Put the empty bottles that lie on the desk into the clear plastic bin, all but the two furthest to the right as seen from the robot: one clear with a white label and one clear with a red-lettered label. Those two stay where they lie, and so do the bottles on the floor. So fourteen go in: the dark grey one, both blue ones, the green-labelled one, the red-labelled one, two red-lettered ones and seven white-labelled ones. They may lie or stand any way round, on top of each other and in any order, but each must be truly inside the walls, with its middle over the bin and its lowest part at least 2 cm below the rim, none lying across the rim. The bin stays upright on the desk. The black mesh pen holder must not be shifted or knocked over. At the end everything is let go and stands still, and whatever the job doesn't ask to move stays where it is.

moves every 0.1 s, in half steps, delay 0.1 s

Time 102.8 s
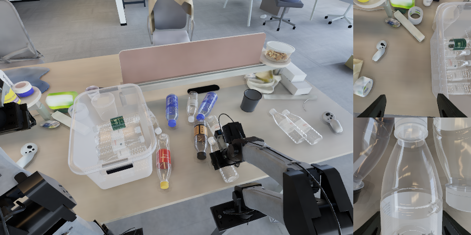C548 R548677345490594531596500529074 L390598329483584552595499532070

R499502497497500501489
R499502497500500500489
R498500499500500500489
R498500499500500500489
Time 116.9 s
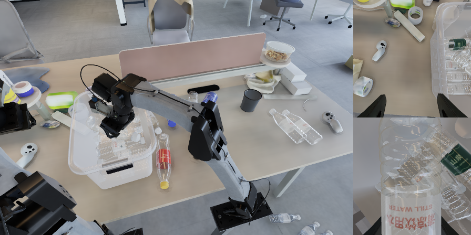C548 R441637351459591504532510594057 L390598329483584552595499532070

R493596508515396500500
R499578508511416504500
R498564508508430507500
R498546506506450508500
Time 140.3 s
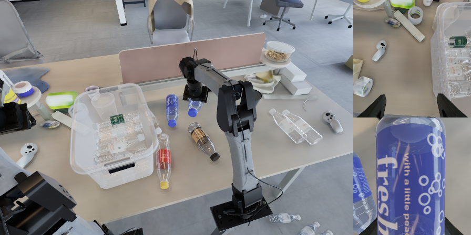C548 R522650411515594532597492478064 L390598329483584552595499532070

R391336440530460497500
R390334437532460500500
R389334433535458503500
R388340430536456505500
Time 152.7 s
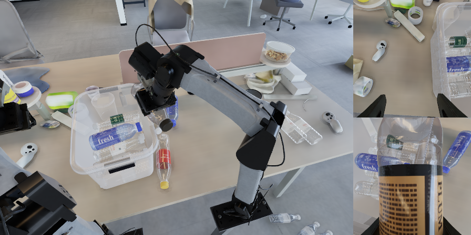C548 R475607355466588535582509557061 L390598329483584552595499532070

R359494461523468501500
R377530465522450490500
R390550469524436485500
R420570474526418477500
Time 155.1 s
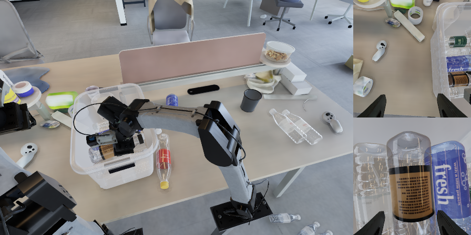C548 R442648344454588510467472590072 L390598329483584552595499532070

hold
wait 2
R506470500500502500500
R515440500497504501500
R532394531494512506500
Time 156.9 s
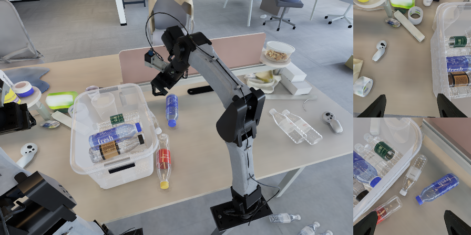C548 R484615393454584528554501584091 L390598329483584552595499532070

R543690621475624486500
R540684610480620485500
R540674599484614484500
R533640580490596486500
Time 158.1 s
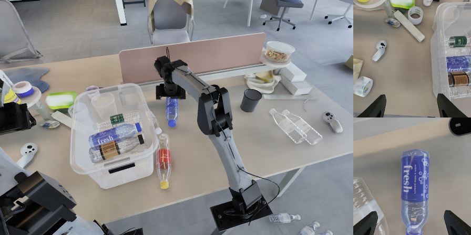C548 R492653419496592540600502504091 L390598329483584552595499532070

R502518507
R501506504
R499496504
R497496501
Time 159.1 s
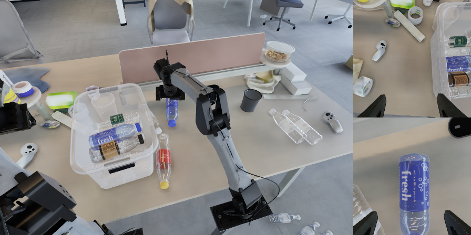C548 R491657422498591542600501503091 L390598329483584552595499532070

R510592482493500496500
R509576484495500496500
R510562482495500496500
R509544486
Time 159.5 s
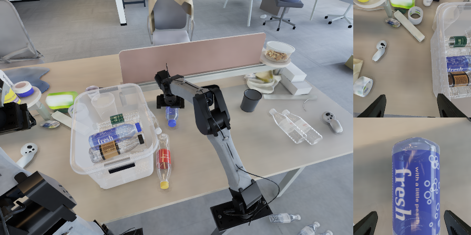C548 R491671422498591541600501503091 L390598329483584552595499532070

R509540486
R511528487494500498500
R511522487495500496500
R509518486495500496494
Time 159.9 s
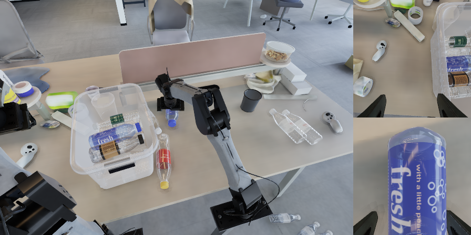C548 R491675422498591542600501503091 L390598329483584552595499532070

R507518485494500498494
R509518486494500498489
R509518486495500496489
R506510489496500499489
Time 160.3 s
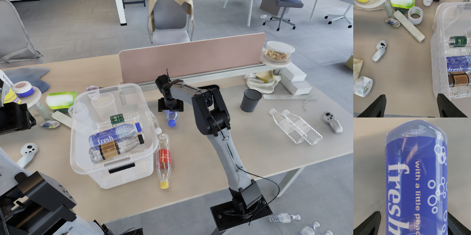C548 R492676421499591541600500503080 L390598329483584552595499532070

R502502494498500499489
R501498498498500499489
R498496499500500500489
R498496499500500500489
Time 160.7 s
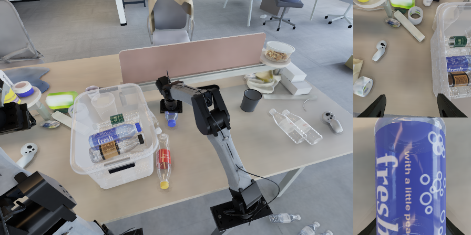C548 R492678420500592540600499503065 L390598329483584552595499532070

R500496500500500500489
R500496500500500500489
R500496500500500500494
R500496500500500500494
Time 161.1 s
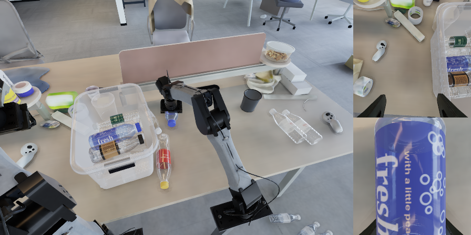C548 R492678420500592540600499503063 L390598329483584552595499532070

R500496500500500500494
R500496500500500500504
R498466499
R498438499502498501500
R489388503511492499500
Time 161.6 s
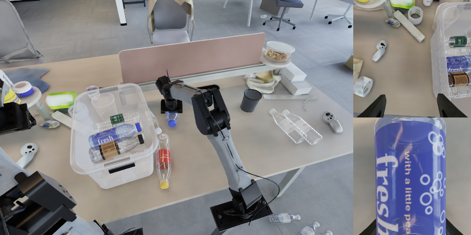C548 R494677418502593536600497503063 L390598329483584552595499532070

R480342504520484498500
R466302502531474495500
R453276495540464494500
R446274485545454491500
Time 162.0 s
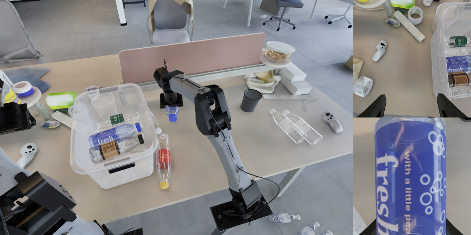C548 R491657416502591541599493511063 L390598329483584552595499532070

R447286477546450487500
R442304465548444482500
R438316459548438480500
R422326448551432479500
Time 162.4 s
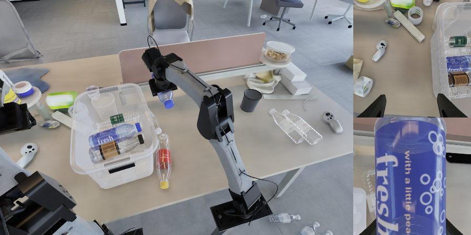C548 R483632412495583556593484532063 L390598329483584552595499532070

R411330442553428479500
R396346433555422478500
R385362427556420476500
R377392418553418473500
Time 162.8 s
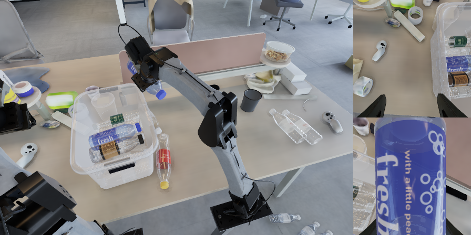C548 R466611403477568570574466558063 L390598329483584552595499532070

R370422414550418470500
R366452413545416470500
R364470414543414472500
R381504426531420474500
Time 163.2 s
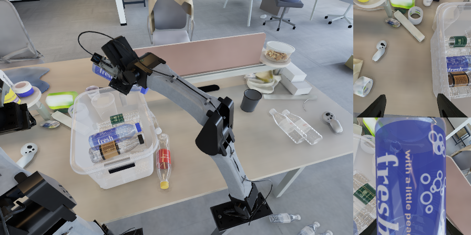C548 R445601390455556570541443571063 L390598329483584552595499532070

R394536439523426474500
R421586458508434469500
R440622470496440467500
R460652481484448465500
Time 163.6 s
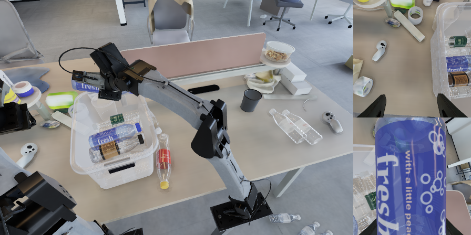C548 R433605382441556558508433574063 L390598329483584552595499532070

R476676488474456462500
R488676498473466466500
R494658511475474473500
R495616509480480483500
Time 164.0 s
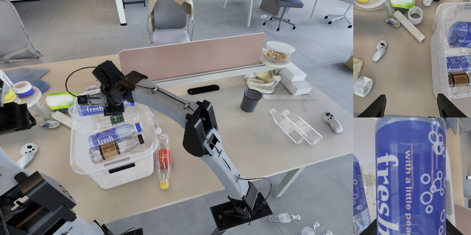C548 R430629379444573539481443580064 L390598329483584552595499532070

R492586506485484489500
R488556505490486497500
R487538506495490503500
R489522507497492503514
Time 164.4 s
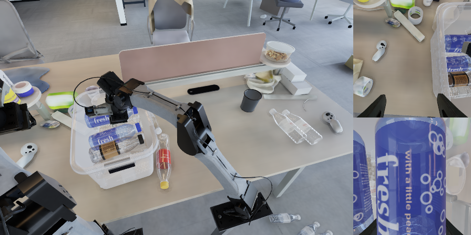C548 R430643380449581531472451583064 L390598329483584552595499532070

R494522506497494503514
R494524504496494501509
R497524503496494501500
R497524503496494501500
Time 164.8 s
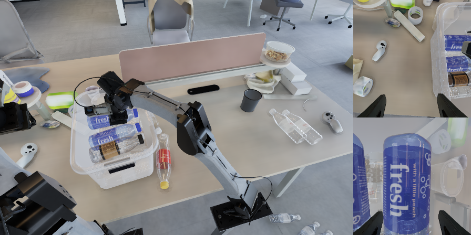C548 R430643380448580530472450582076 L390598329483584552595499532070

R497524503496496501500
R499524504
R499524502
R499520502
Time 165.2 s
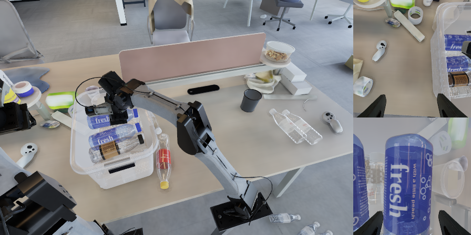C548 R429644381447580529471451582076 L390598329483584552595499532070

R500510500
hold
hold
hold
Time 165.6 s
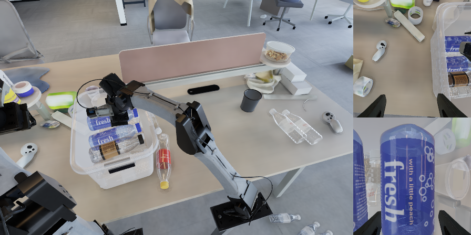C548 R429646381447580528470452583076 L390598329483584552595499532070

R500496500
R500496500
R500496500
R500496500
R500496500
R500496500
R500496500
R509472490497502501500
R521448481495502503500
R551408485482510511500
R578364492470518522500
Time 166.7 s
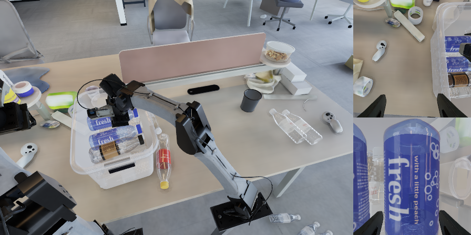C548 R431647380449582526470455584076 L390598329483584552595499532070

R604334508459528535506
R617324523454534544506
R625350530445538545500
R627380528439538546500
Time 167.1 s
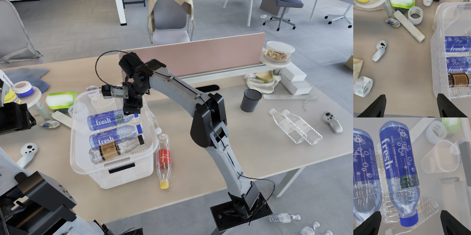C548 R452626386441579516492474596082 L390598329483584552595499532070

R620420532437538541500
R616444531435536538500
R591476529442534530500
R571500529449532521500
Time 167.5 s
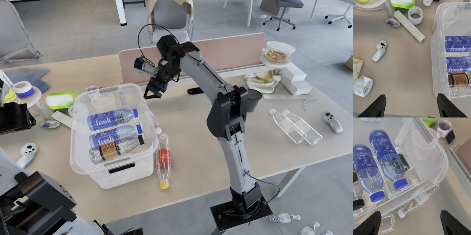C548 R472620395433573509516502599082 L390598329483584552595499532070

R539542523454538513500
R517582524458544506500
R492622518463562497500
R478620516472576489500
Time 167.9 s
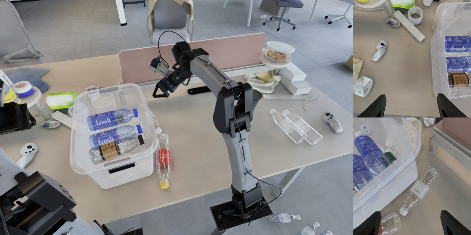C548 R478632403430571508535524591082 L390598329483584552595499532070

R470600507478582484500
R454580498485578482500
R461550498490568484500
R473538506494560486500
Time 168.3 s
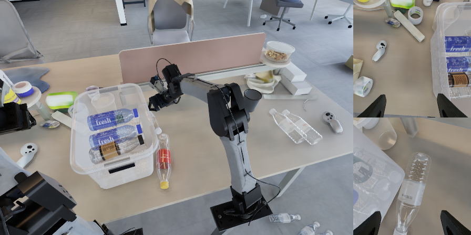C548 R472654404441577523565529570082 L390598329483584552595499532070

R492520512497544491500
R503516511498530493500
R506516506498518493500
R501514503500510494500
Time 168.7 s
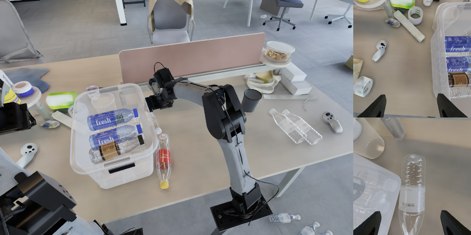C548 R470656405448579532578529556082 L390598329483584552595499532070

R498512499500506494500
R496510499501504496500
R495510496
R495508496
